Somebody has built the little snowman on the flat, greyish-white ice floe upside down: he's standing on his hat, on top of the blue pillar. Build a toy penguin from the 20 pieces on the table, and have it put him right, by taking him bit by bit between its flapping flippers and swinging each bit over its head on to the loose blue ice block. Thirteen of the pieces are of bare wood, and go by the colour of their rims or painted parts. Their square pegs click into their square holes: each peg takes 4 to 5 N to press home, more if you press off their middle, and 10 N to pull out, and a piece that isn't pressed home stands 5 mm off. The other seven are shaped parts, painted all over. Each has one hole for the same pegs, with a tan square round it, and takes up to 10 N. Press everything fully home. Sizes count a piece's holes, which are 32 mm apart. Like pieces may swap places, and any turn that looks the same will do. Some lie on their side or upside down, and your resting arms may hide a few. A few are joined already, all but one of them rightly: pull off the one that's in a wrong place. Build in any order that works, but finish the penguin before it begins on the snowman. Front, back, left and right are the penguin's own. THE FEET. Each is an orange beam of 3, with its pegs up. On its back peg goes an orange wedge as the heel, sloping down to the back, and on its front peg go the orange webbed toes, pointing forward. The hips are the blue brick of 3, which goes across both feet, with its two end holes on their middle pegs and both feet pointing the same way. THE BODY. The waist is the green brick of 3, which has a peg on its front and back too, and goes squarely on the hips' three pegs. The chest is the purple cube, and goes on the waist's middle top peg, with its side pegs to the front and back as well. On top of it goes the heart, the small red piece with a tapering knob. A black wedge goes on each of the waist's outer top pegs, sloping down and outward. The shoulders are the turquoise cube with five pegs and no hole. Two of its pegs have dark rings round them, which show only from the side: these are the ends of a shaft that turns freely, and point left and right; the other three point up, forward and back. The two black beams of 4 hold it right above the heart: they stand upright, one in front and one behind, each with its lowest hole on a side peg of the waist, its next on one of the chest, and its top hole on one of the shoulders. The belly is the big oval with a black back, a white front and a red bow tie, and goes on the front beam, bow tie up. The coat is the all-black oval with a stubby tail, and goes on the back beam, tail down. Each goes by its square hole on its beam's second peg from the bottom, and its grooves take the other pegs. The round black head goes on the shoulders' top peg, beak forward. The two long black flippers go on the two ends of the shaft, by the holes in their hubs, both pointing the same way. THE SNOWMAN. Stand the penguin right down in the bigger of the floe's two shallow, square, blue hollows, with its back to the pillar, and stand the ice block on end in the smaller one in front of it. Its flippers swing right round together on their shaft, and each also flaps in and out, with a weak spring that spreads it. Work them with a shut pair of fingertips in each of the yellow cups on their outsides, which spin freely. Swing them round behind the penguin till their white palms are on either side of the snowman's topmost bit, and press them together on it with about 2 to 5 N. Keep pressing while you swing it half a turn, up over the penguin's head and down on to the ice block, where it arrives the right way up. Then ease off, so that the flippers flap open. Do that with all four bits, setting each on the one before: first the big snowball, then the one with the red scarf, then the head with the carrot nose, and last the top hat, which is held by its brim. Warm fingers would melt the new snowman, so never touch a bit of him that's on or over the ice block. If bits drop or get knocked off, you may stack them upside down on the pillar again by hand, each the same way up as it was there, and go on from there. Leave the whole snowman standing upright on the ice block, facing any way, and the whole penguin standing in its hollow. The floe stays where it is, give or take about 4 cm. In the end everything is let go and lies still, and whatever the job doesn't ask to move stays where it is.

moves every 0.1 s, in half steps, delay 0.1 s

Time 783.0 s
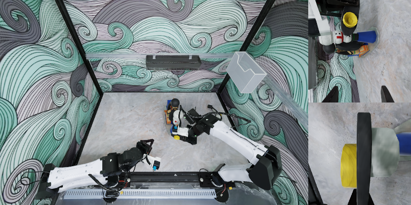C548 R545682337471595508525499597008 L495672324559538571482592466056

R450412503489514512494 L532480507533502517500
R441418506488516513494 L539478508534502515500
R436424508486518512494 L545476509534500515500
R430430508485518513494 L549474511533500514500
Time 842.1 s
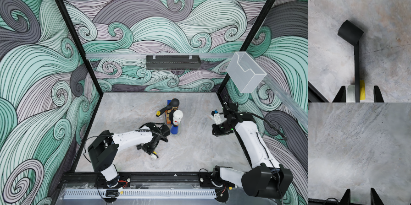C548 R595677345497597523599499517025 L493700328487599505553502585036

R500492500 L486508496498502510500
R499492498 L485508497498500510500
R499492498 L485508497496500511500
R500492500 L485508497496500511500
R500494500 L485508497498500510500
R500494500 L486508496498502510500
R500494500 L486508496498502510500
R500494500 L486508496498502510500
R500494500 L486508496498500510500
R500494500 L486508496498500510500
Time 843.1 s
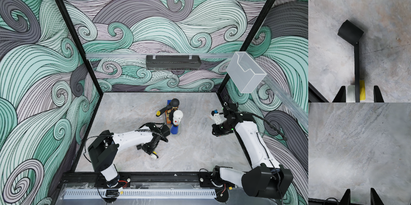C548 R595677345497597523598499518025 L493700328487599505553503585036

R500494500 L486508496498500510500
L486508496497500508500
L486508496497500508500
L486508496497502508500
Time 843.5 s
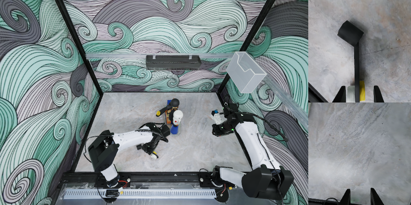C548 R595677345497597524598499518025 L492700328486599506553503585036

L488508495497502508500
L488508495497502508500
L488508495497502508500
L486518496497502508500
L486526496497502508500
L485540497498502507500
L483548499
L487544500
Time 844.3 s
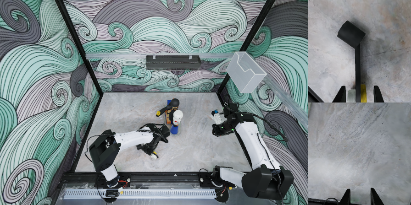C548 R595677345497597524598499518025 L492703328485599505553504585036

L490538504
L491532505
L488530505500500503500
L487526503
